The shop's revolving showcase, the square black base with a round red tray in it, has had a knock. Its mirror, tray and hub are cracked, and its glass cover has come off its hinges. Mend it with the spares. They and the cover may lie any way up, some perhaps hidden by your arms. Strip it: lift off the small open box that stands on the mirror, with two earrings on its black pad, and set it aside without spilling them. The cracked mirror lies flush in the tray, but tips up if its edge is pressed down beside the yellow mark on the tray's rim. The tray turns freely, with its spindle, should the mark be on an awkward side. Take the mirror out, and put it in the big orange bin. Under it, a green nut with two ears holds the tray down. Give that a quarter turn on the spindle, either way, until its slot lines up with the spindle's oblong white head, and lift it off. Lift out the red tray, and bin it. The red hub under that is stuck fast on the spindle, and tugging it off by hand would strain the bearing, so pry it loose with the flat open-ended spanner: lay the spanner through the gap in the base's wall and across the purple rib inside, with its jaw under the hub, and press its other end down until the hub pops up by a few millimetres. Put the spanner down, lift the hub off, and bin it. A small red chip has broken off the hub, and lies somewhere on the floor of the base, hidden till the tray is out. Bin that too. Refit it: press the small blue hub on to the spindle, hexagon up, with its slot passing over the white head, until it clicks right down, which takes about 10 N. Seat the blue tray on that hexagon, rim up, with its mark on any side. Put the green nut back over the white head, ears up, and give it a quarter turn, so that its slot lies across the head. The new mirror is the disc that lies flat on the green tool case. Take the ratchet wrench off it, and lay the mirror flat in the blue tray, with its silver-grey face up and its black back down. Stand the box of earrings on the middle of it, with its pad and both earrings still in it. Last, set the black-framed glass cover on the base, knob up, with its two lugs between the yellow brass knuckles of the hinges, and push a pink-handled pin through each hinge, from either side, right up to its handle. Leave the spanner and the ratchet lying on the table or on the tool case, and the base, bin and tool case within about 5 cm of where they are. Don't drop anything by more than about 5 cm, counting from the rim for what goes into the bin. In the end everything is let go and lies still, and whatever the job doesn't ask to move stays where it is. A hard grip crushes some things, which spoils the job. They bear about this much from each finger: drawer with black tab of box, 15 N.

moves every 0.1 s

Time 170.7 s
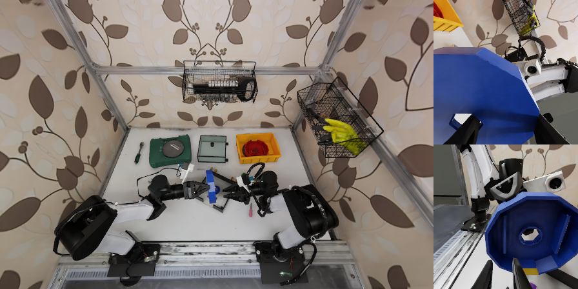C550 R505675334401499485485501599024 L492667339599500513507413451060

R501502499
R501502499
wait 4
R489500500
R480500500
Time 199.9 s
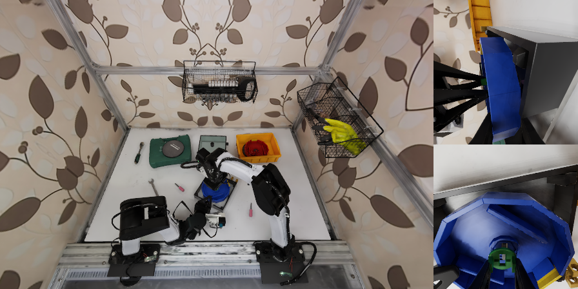C550 R497703354500600500564500577028 L490706344538531587486595472028

R501505501 L500500500500500500488
R500506501 L500500500500500500494
R500506502 L500500500500500500494
R501507502 L500500500500500500494
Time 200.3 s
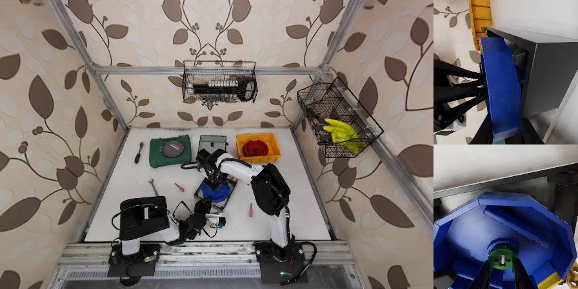C550 R498704355500600501564499577028 L490706344538531587486595472028

R501507502 L500500500500500500504
R500507501
R499504501
R500503501
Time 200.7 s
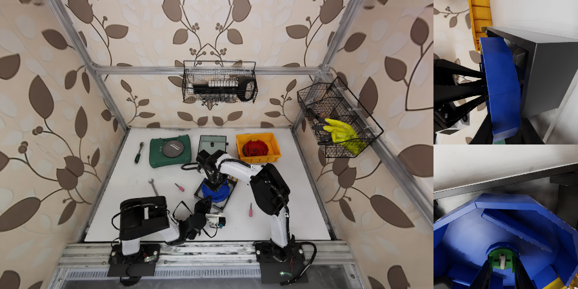C550 R498706355501600501564499577028 L490706344538531587486595472028

hold
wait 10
R500501499499516500500
R500501499499531500500
R500501499499544500500
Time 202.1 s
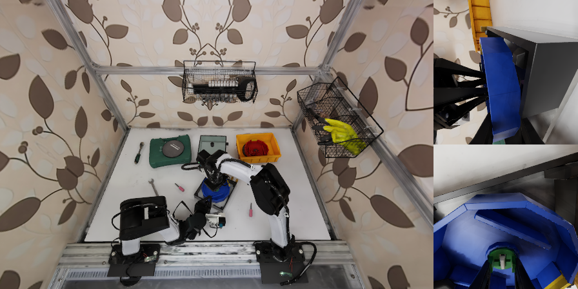C550 R498706355500600500574500567028 L490706344538531587486595472028

R500501499498552500500
R500501499498555500500
R500501500499557500500
R500501500499558500500
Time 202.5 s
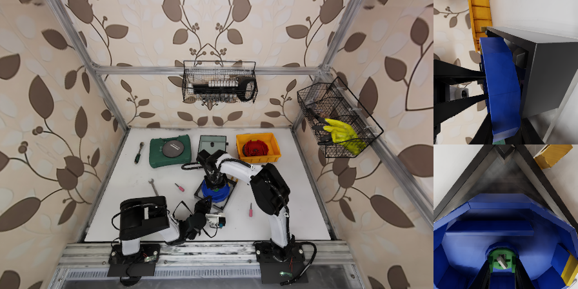C550 R497706355500600500597500524028 L490706344538531587486595472028

R500501500499559500500
R500501500499559500500
R500501500499559500500
R500501500499559500500
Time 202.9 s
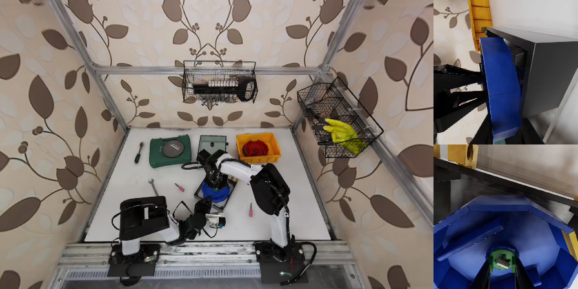C550 R497706355499600500597501477028 L490706344538531587485595472028

R500501499499559500500
R500501499499544500500
R500501499499528500500
R501501499499516499500
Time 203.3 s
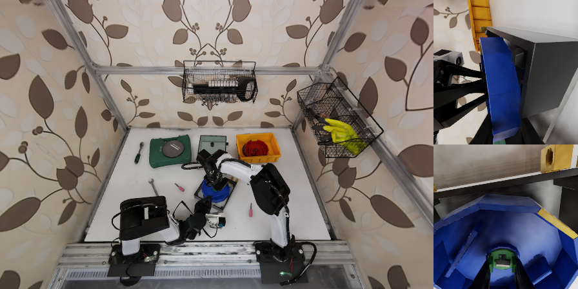C550 R496706356498600500578501437028 L490706344538531587485595472028

R501501499499509499500
R500501499499506499500
R501501499500504499500
R500501499500503499500
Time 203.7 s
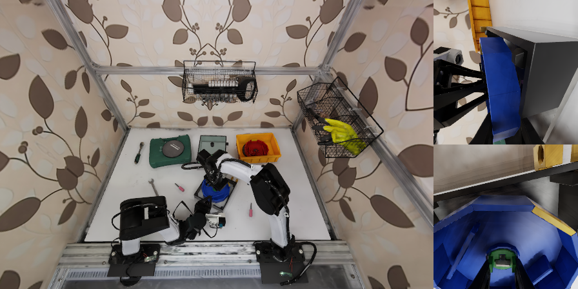C550 R496706356498600500575501434028 L490706344538531587485595472028

hold
hold
hold
hold
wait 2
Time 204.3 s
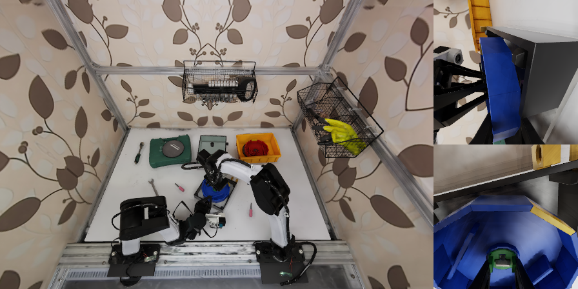C550 R496706356498600500574501433028 L490706344538531587486595472028

R501500500 L500500500499500499516
R501499499 L500500500499500500516
R501499499500501499515 L500500500500500500511
R501499500500501499515
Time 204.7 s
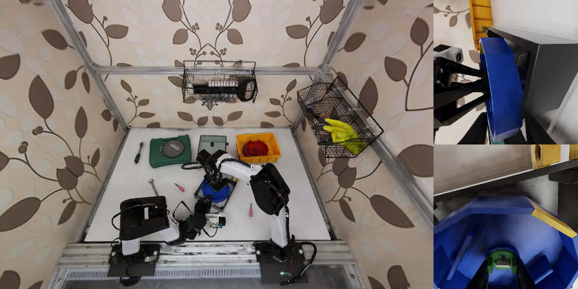C550 R496706356499600499574500432037 L490706344538531587488595471043

R502498500500501499510
R501495501
R501493501
R501493501
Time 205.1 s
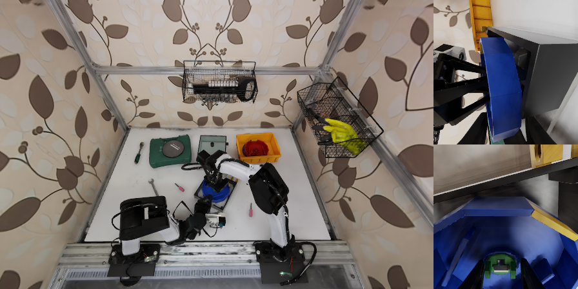C550 R497707356499600498573499432042 L490706344538531587487595471043

R501494501 L496500493
R501494501 L493500486
R501479501 L488498478
R501464501 L484495472
R500462501 L485492479
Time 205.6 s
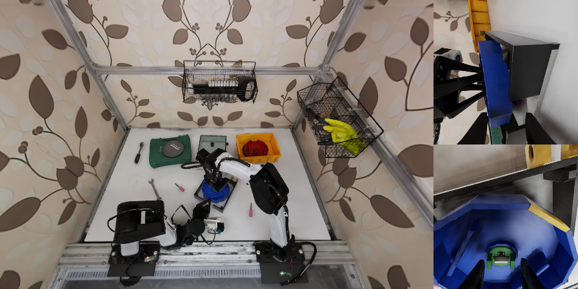C550 R496703356500600498573499432042 L489706337540532586485595472043

R515467503502500501516 L476487494498494499494
R532476504501501500516 L466484506495492501494
R543482505500501499509 L459481511493491502495
R548487507500501499518 L457485516491491504489
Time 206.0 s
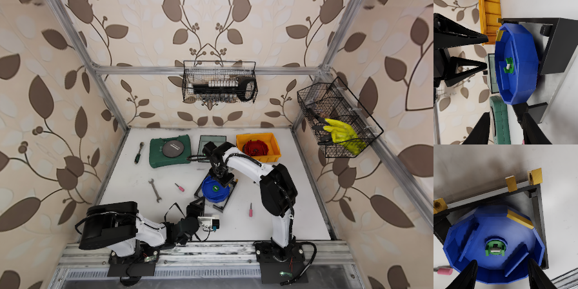C550 R505695358499600499570500429061 L482696339536531588493595469034

R546490506500499499518 L458495517489493507494
R544492505501498499510 L458503516488494510495
R544494506501497500517 L461505517487495510489
R545495507502497500517 L465504518487496508494
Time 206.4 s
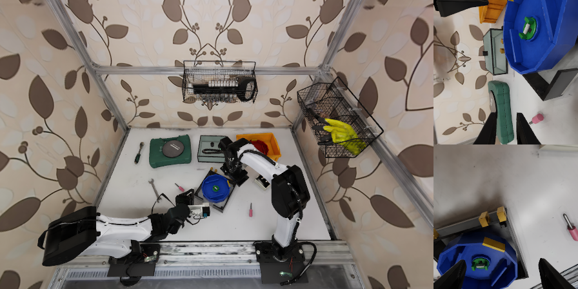C550 R520693361499600498568499426087 L469691347526539588494592461021

R544496508502497500510 L470501520487496507495
R543499508502497500500 L474498522488497505489
R542502509502497500500 L477496523489498505494
R542504509502497500500 L478496524489499504496
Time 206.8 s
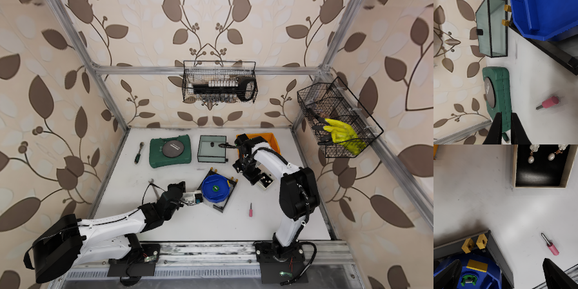C550 R535694363500600497565498424092 L458689357517549586496587451012

R541505511503497500500 L481497525489500504495
R540506512504496500500 L483496527489500503493
R540507513505496500500 L485497528490500503500
R540510513505496500500 L486501530489500503496
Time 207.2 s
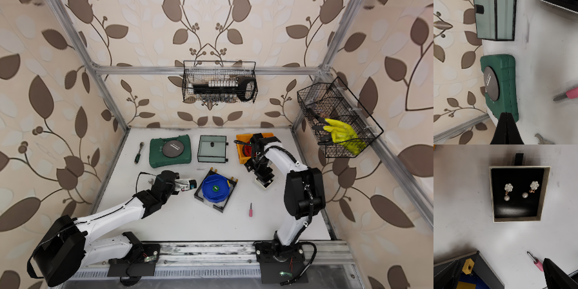C550 R549696366500600497564498423092 L450686368510556582499583444001

R540512514505496500500 L487503530489500503500
R540513514505496499500 L488503531490499503500
R526509512504496499500 L489502533490499502500
R512507509503495499500 L489503535491499502500
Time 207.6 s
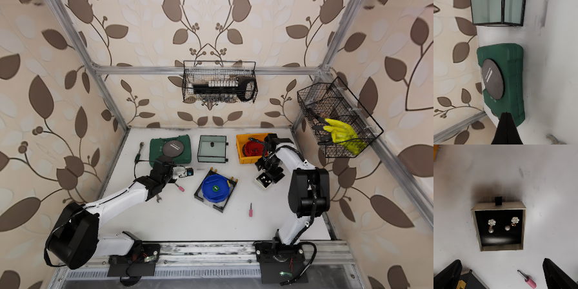C550 R561699368500600499562499422092 L444686380504563578501578437000

R502505507502495500500 L490503534491499501504
R498506505502495500500 L491505534491499501500
R498506505501496500500 L492506535491499501500
R498505504501497500500 L492506535491498502500
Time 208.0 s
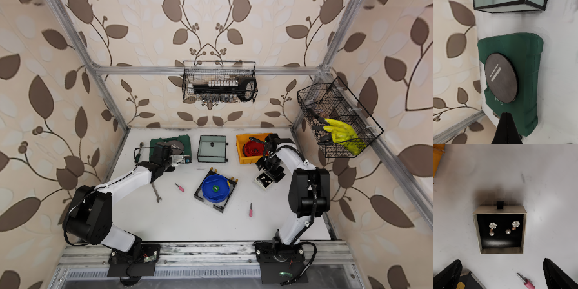C550 R562699369500600500564500423092 L440686393500568574504573432000

R498505503 L492508535491498502500
R498505502 L492509535491498502500
R499504500 L492510533491498501500
R499502499 L492512534490497501500
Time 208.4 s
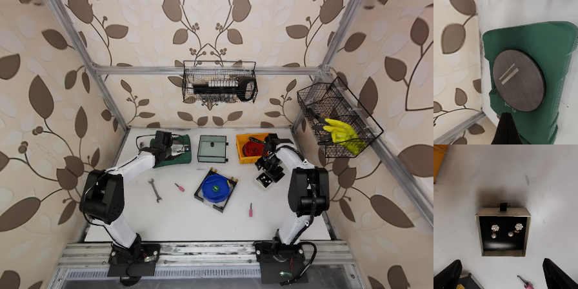C550 R561700370500600501565501424092 L436686407496572570506570429000

L493513534490497501500
L494513533490498501500
L494515533490497501500
L494517531489497501500
